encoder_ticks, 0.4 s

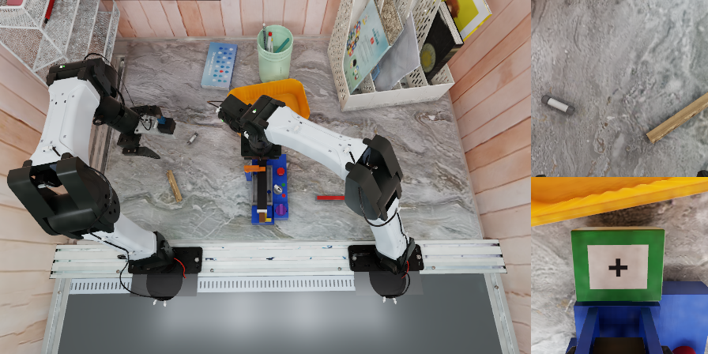R joints 52 125 109 -70 7 52, 286 34 75, 12 -1 -99, 0 -100 1, 44. L joints 12 101 88 -87 23 114, 292 298 148, -7 -41 -91, -98 18 0, 81. Camera -18 20 808, 30 1 -95, -1 -100 -1
2640,3470,3292,1252,2123,2642,44,2186,3196,3048,1063,2309,3346,81

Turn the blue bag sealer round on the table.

2677,3516,3369,1231,2086,2305,34,2186,3196,3048,1063,2309,3346,80
